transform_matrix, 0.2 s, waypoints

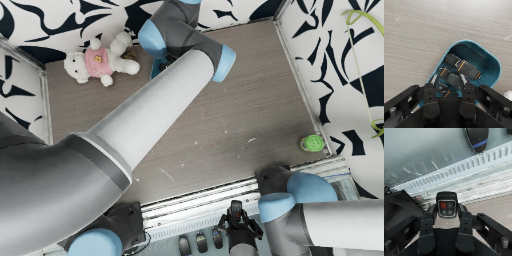R -37 -107 87, 37 -22 -90, 37 93 -8, 38. L 548 -59 126, 0 7 -100, -20 98 7, 40. Camera 160 3 744, 20 -5 -98, -24 -97 0
right matrix: -0.852 0.367 0.374 -0.037 0.302 0.927 -0.221 -0.107 -0.428 -0.075 -0.901 0.087; gripper: 0.038
left matrix: -0.981 -0.196 0.005 0.548 -0.195 0.978 0.068 -0.059 -0.018 0.066 -0.998 0.126; gripper: 0.040

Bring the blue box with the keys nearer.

right matrix: -0.897 0.155 0.414 -0.109 0.105 0.984 -0.141 -0.092 -0.429 -0.083 -0.899 0.075; gripper: 0.000
left matrix: -0.980 0.197 0.027 0.555 0.199 0.976 0.089 -0.087 -0.009 0.092 -0.996 0.120
